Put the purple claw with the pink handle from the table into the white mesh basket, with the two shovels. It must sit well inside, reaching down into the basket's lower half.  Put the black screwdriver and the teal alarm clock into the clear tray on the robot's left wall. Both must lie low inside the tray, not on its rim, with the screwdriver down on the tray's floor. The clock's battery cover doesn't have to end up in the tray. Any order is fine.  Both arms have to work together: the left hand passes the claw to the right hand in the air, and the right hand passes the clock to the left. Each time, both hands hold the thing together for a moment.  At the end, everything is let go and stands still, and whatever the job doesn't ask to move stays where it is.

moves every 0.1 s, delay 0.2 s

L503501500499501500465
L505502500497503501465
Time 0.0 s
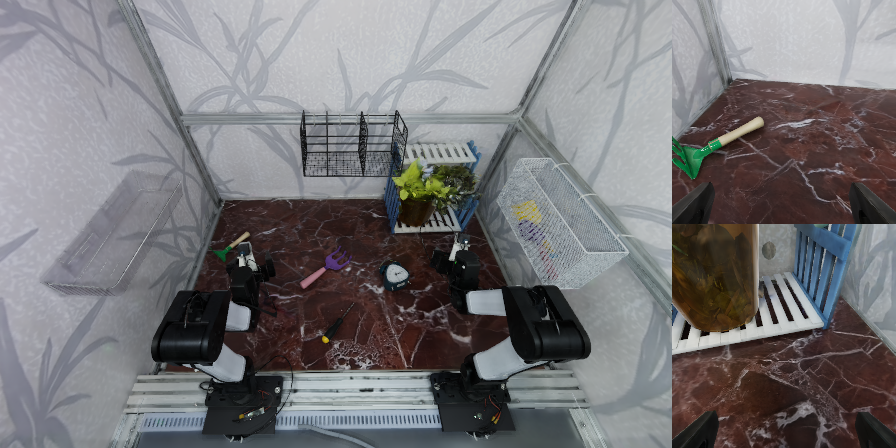C549 R596694385521538590597498478092 L427690380482522596598502518084

L512505500494507502481
L520505500492510504500
L529504501489515505500
L535504501487518506500
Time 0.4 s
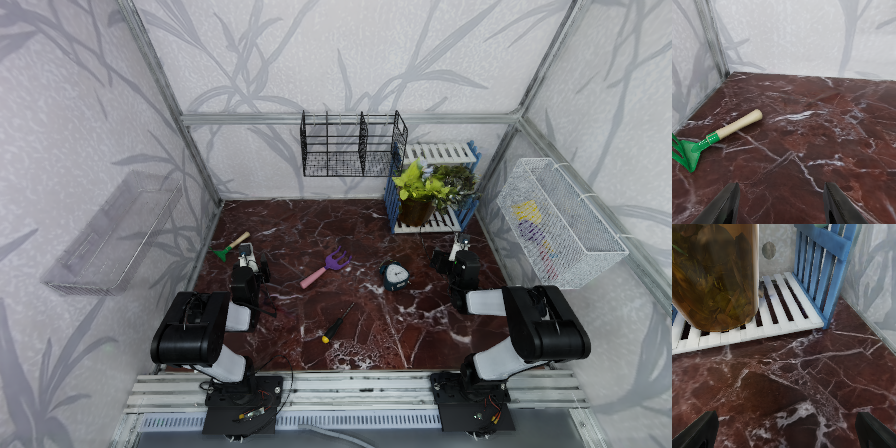C549 R596694385521538590597498478092 L430693379486529595599504513057

L537505500485519507500
L538509497482520507500
L539511495480520508500
L538511493480520508500
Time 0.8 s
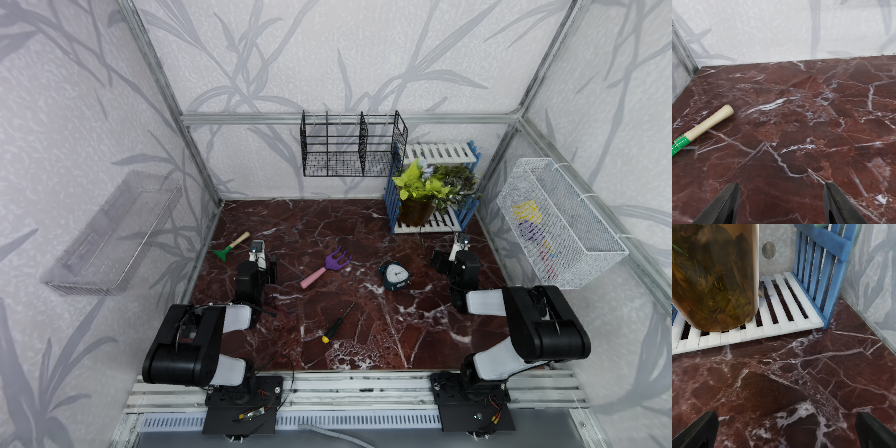C549 R596694385521538590597498478092 L439693380499539592599510497057

L538510492480520508500
L537510490480520508500
L537508490480519508500
L537508489480519508500
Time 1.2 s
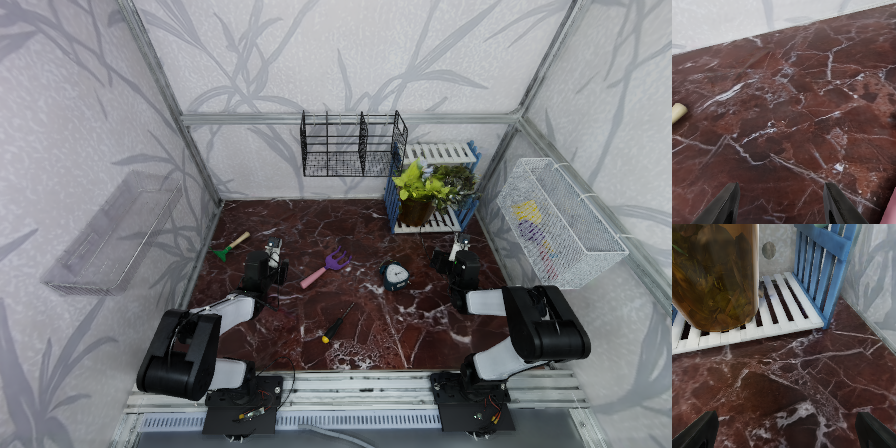C549 R596694385521538590597498478092 L451695379513556582596514476057

L535510488479519508500
L533514487477519508500
L532515486477519508500
L531514487477519508500
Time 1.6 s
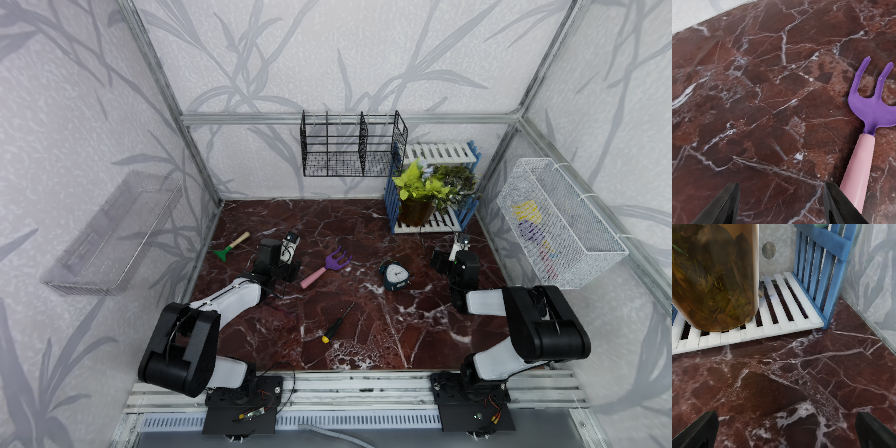C549 R596694385521538590597498478092 L462696378522570568589515456057

L521511487483514506500
L518510487484512506500
L517510487485512505500
L518508491486511504500
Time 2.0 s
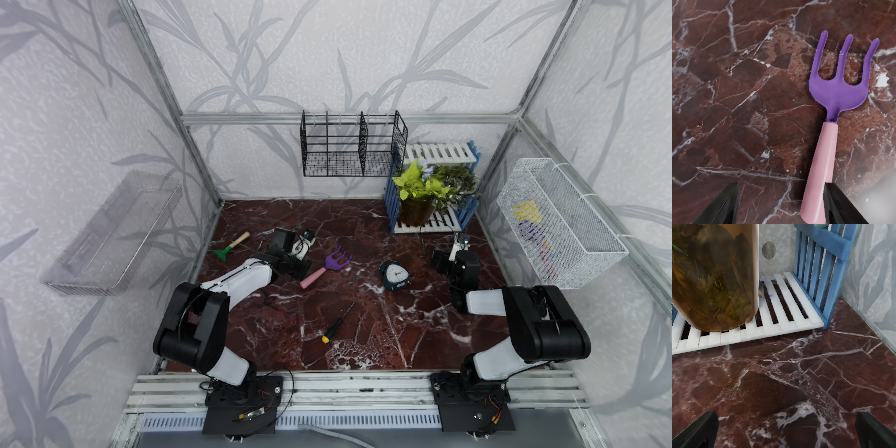C549 R596694385521538590597498478092 L469699376525582551581511442057

L516507493488511503500
L513506492489509503500
L513506493490509503500
L511504494492507502500
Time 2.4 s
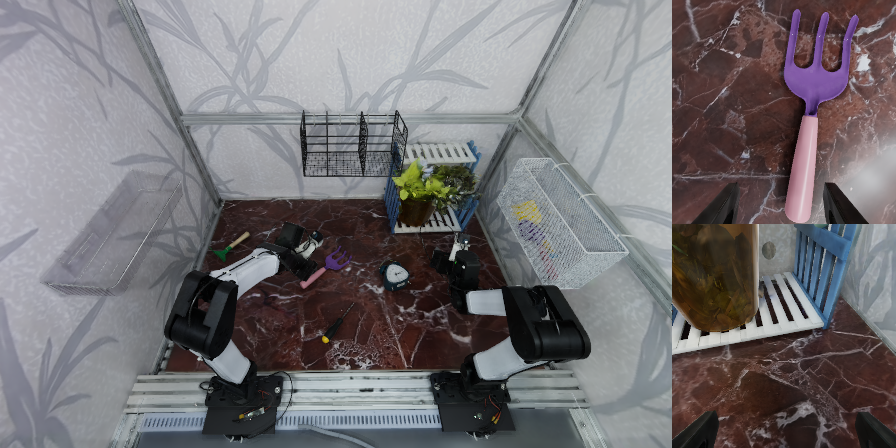C549 R596694385521538590597498478092 L474701375526588539575507434057

L510504494492507502500
L510504495492507502500
L509503496493506501500
L508502495494506501500
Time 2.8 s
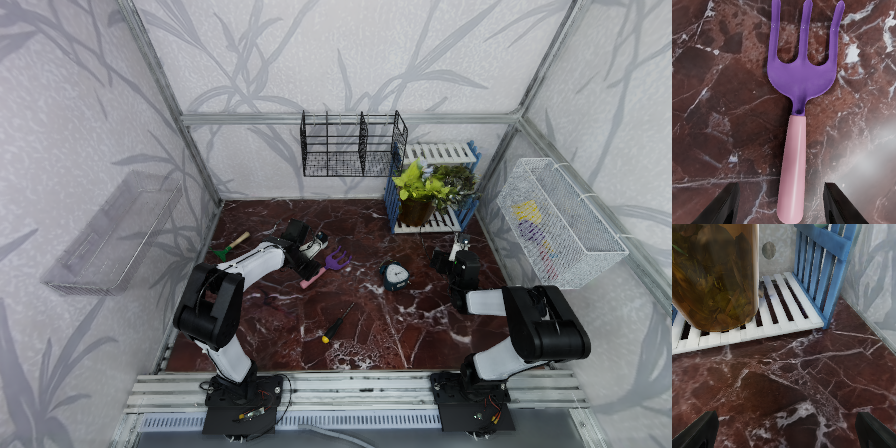C549 R596694385521538590597498478092 L476703375525591532571505430057

L507502494494505501500
L507501496496504500500
L506501497497503500500
L505500496497503499500
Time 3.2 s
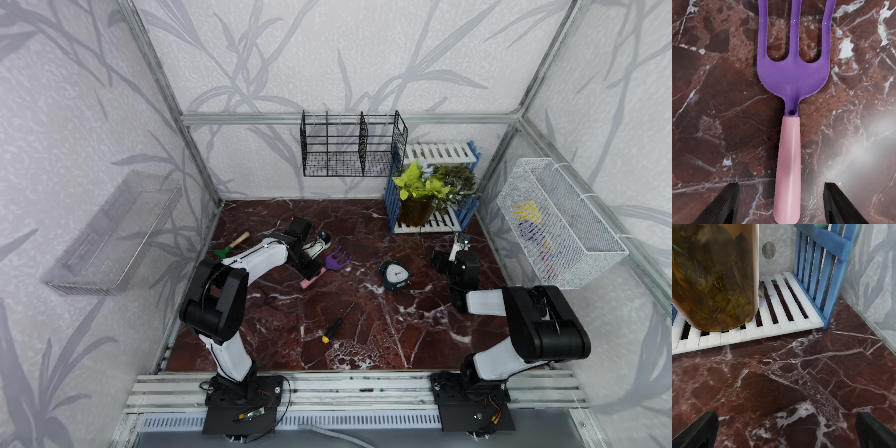C549 R596694385521538590597498478092 L477703375525593528569503427057

L504500497497503499500
L505500497498502499500
L504500498
L504499498
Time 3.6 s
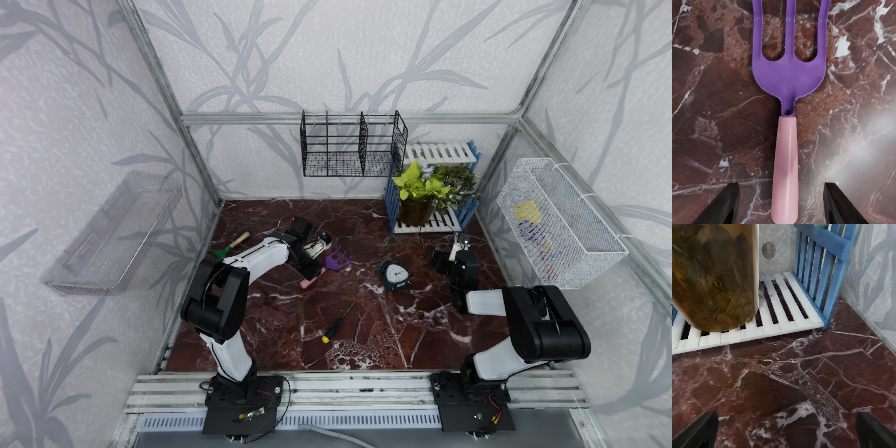C549 R596694385521538590597498478092 L477704374525593526568503427057

L503499499
L502500499
hold
hold
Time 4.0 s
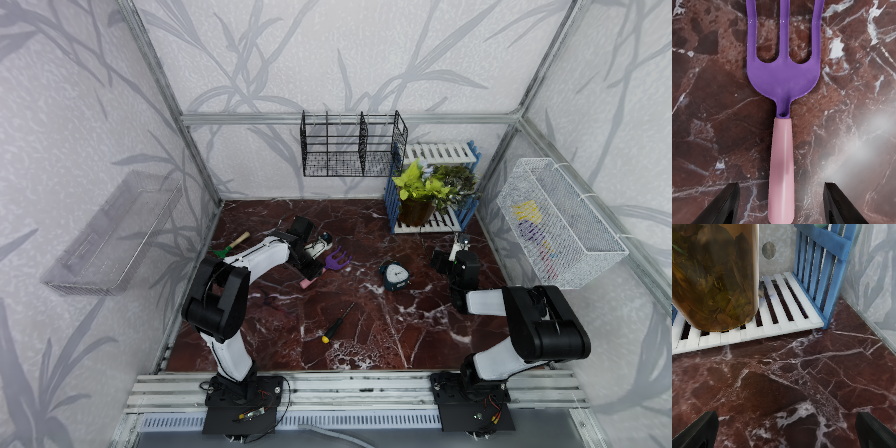C549 R596694385521538590597498478092 L478703374526593525567501426057

hold
L502511503
L505520505500501501500
L505519505
L505519507
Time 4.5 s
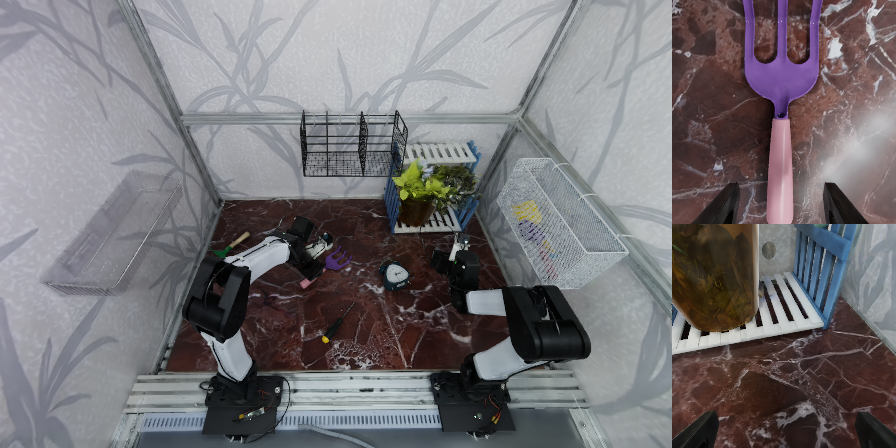C549 R596694385521538590597498478092 L479706374526594524567501426057

L504516508
L504518508
L502515505
L501513503
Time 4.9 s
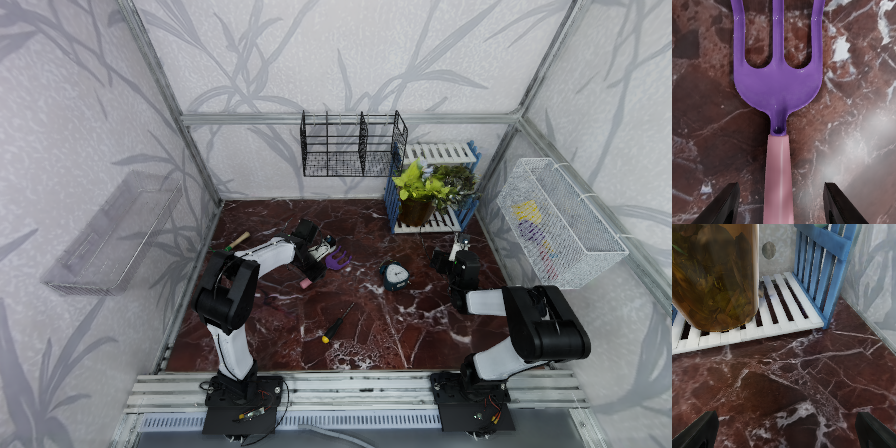C549 R596694385521538590597498478092 L481711376526594524566501425057

L500511503
L501512503
L500514502
L500513501
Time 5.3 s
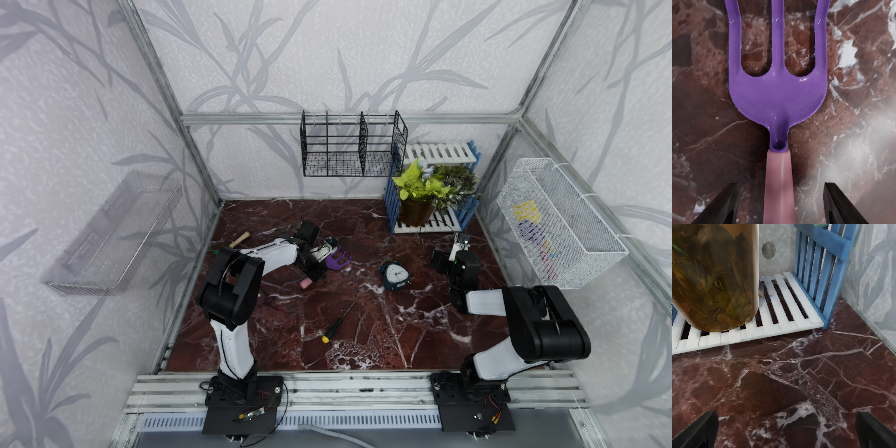C549 R596694385521538590597498478092 L482713377527593524565501424057

L499512501
L499512502
L498510501
L497508500
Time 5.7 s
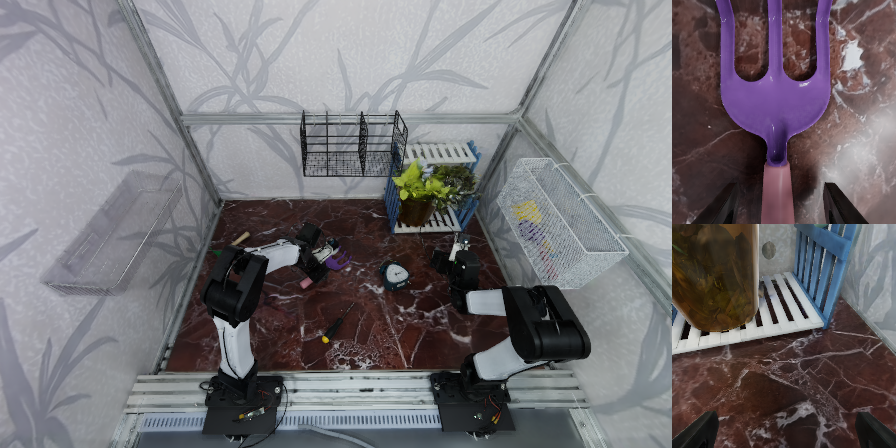C549 R596694385521538590597498478092 L483716378527593524565501424057

L497506499
L497505499
L497505499
L497504499
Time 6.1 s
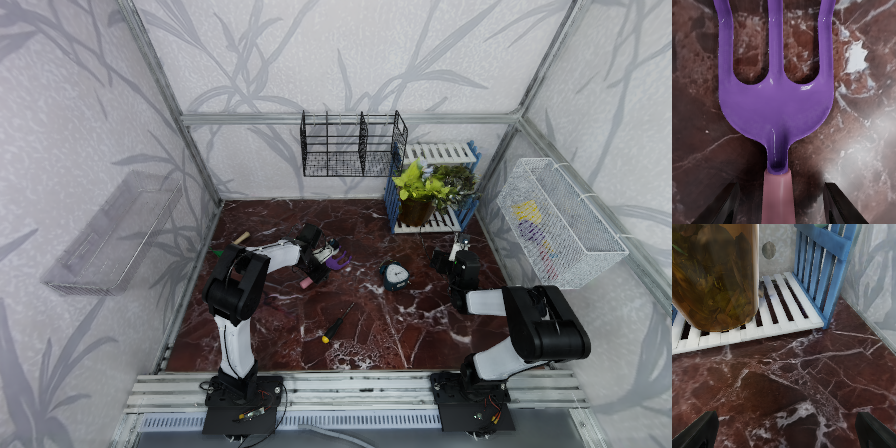C549 R596694385521538590597498478092 L483717378527593524565501424057

L497502501500498501460
L498501501500499501460
L499501501500499500462
L499501500500499500482
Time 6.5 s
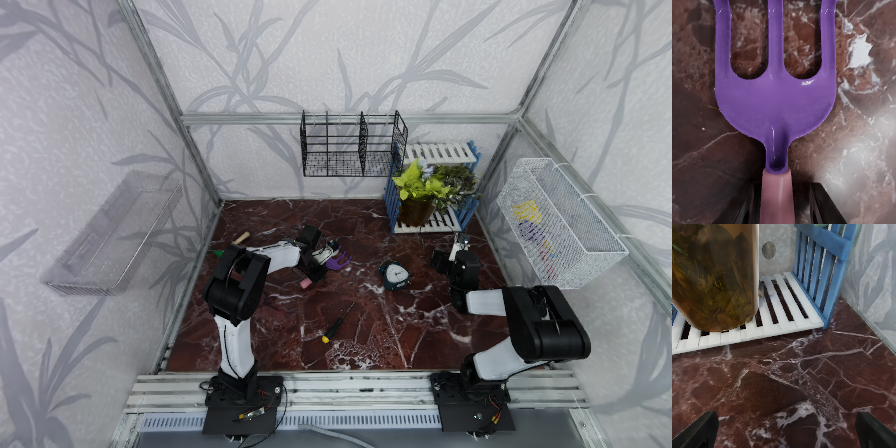C549 R596694385521538590597498478092 L483718377526593525566502425018

L499501500500500500483
L499501500500500500483
L499501500500500500483
hold
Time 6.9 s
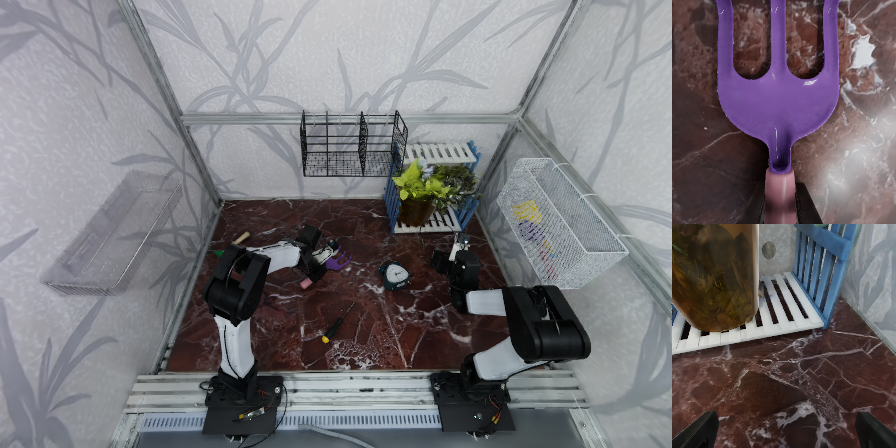C549 R596694385521538590597498478092 L483718378526593525566502425018

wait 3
R498498499501500502465 L500494499
R495495498501501504465 L500488499
R490489494503502509480 L503475500499498498490
R485482491505503514500 L506463500499495496490
R477475486508503519500 L516453501499489491490
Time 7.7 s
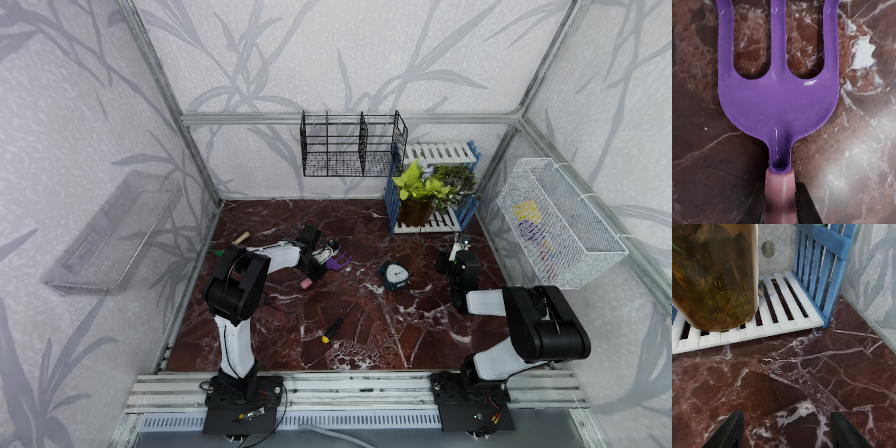C549 R595693384520539590597502477057 L483717377526594524567501426018

R475474483508505523500 L526445504500484486490
R474476479507506525500 L535440506501481482490
R475477478506507526500 L539440506501479480490
R476479477506507527500 L538441505500478479490
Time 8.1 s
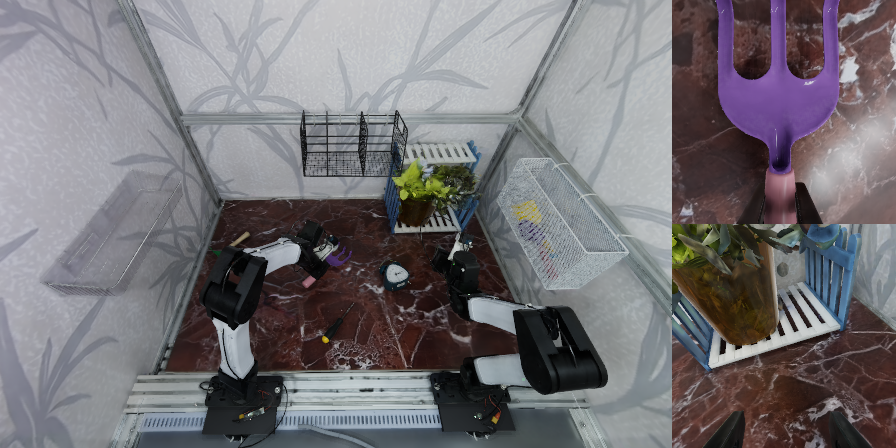C549 R587684381514533593595521478057 L487710377528593525575495434018

R477482477505508526500 L537441505500477478490
R478483476504508526500 L537439506500477478490
R479482476504508525500 L537437507501477478490
R480479477505509525500 L538435509501477477490
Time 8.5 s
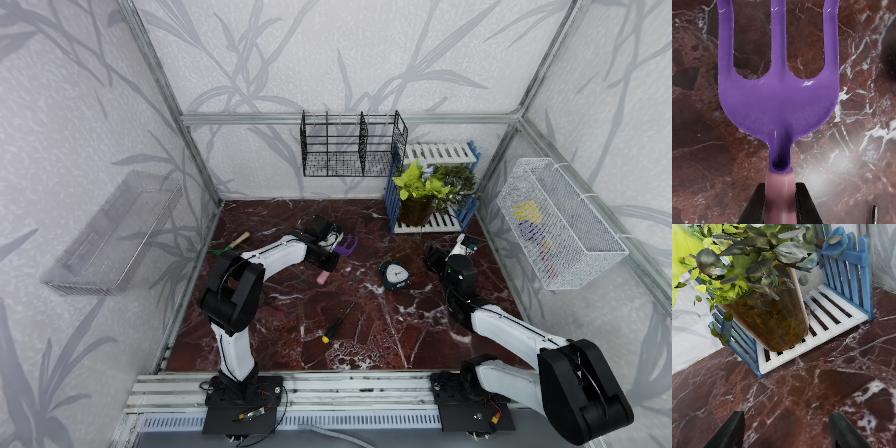C549 R576676374508528596586547479057 L496700378535589530586482452018

R481476478506509525500 L536435509502476477490
R481473480507510526500 L535434510502476477490
R481468481508510526500 L534433510503475477490
R481465481508511527500 L534431511504475477490
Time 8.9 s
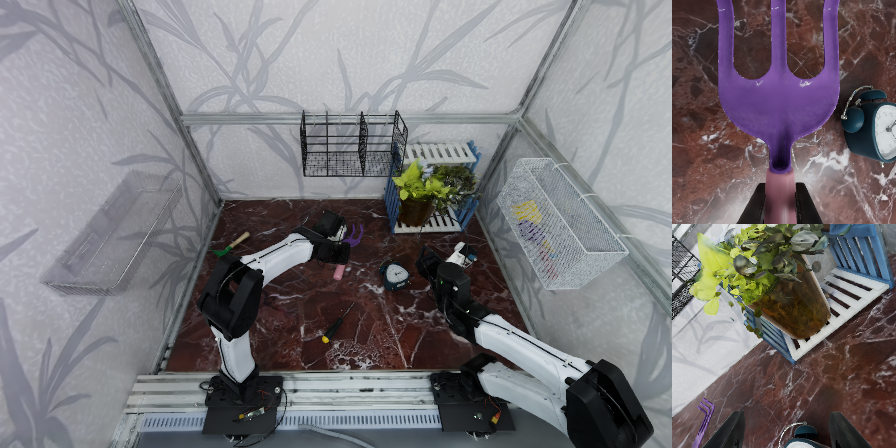C549 R567671367504526597572566479057 L507691378542584535590466473018

R482464481509511527500 L533429512505474477490
R483465481509511528500 L533428512505474477490
R484466481509511528500 L532428512505474477490
R485466482509511528500 L531430512505474477490
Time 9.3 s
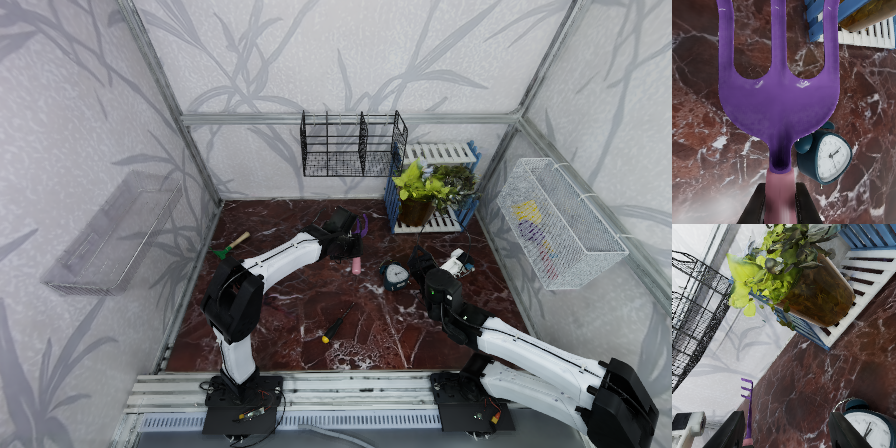C549 R557662361502519598552584482057 L517680379546577544588452494018

R485466484509511528500 L529435511504474478490
R486469487508511527500 L528441511502474479490
R486470489508510527500 L527447510501474480490
R491474493507509524500 L520457508500477483490
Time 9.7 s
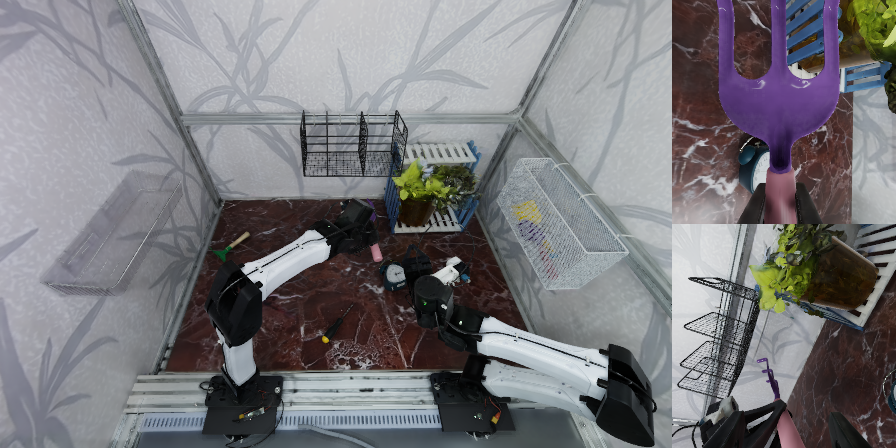C549 R547653355503512599525596488057 L529663381548566558574434513018

R495477496506508521500 L513465506500481487490
R498480498506507517500 L507470505500484490490
R498483499505505514500 L503473505501487492490
R497485500504504511500 L503474504502490493490
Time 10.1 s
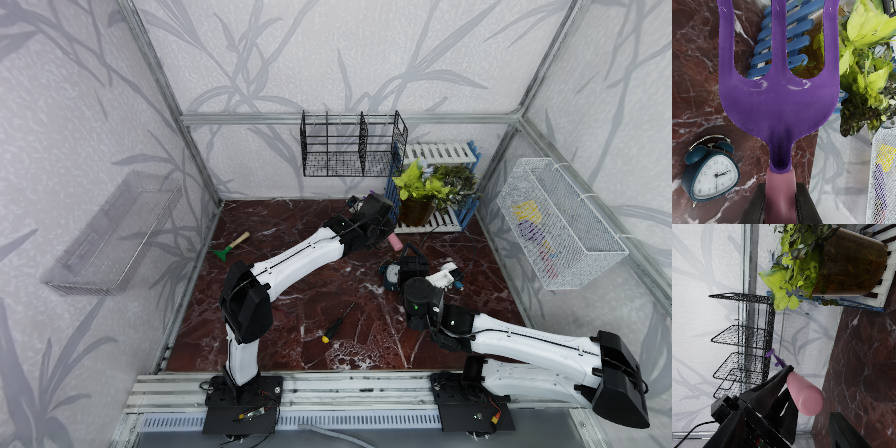C549 R545649354506509599509599491057 L535657382546562564564427525018

R497486501504503510500 L503475503502492494490
R496485501504503510500 L504475503503493494490
R497487501503502509500 L504475502503494494490
R498487501503502508500 L504476501503494495490
